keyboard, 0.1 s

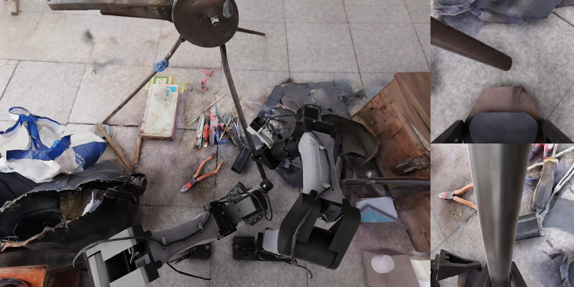R 133 705 252, -57 81 12, 62 33 71, 17. L 128 792 132, 48 78 40, 64 0 -77, 78. Camera 823, 0 92 39, 100 0 0

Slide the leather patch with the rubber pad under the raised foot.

R> x17 L> d1 f1 x13
